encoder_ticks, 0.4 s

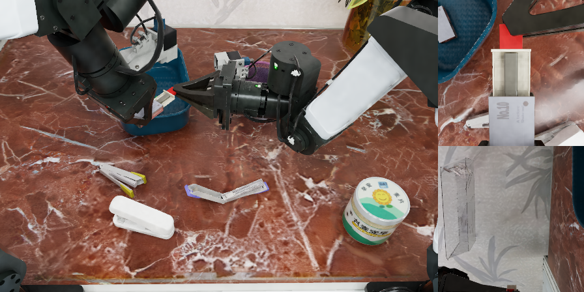R joints 37 117 47 69 -42 91, 312 72 157, 19 98 -1, -2 0 -100, 3. L joints -34 79 66 -58 2 6, 248 136 165, 26 -21 -94, -64 -77 0, 30. Camera -164 24 571, 65 -2 -76, -1 -100 2
2469,3378,2578,2834,1572,3080,3,1666,2943,2801,1387,2067,2116,30

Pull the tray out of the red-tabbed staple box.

2462,3377,2578,2832,1574,3077,0,1670,2945,2802,1380,2071,2121,28
